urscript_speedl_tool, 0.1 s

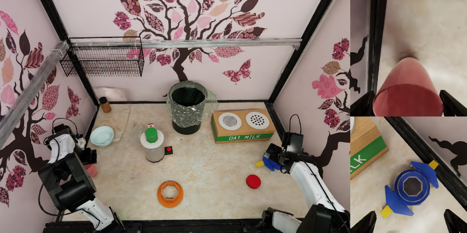R 479 776 408, 36 80 47, 80 -1 -60, 91. L -432 807 396, -6 99 9, 97 4 24, 91. Camera 905, -1 76 65, 100 1 0

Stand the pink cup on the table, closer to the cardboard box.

speedl(in_tool([0.000, 0.000, 0.000, 0.00, 0.00, 0.00]), a=5) # right
rq_move(1) # right
speedl(in_tool([-0.003, 0.005, 0.003, 0.00, 0.00, 0.00]), a=5) # left
rq_move(0) # left
